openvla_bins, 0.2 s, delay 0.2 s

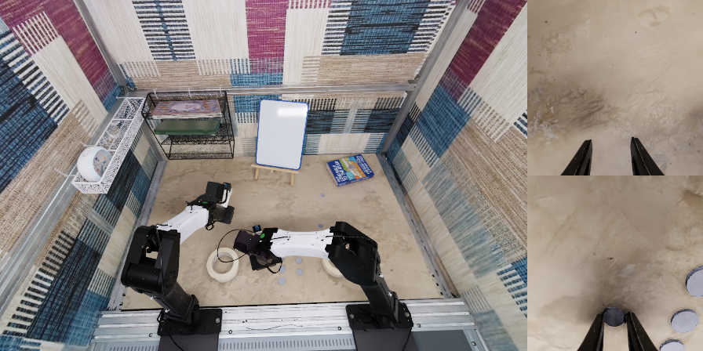R 0 322 887, -3 49 87, 96 -22 16, 18. L -153 155 961, 14 19 97, 96 20 -18, 37. Camera 908, -2 -63 -78

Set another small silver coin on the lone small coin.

128 129 128 128 128 127 84 128 128 128 128 128 128 103
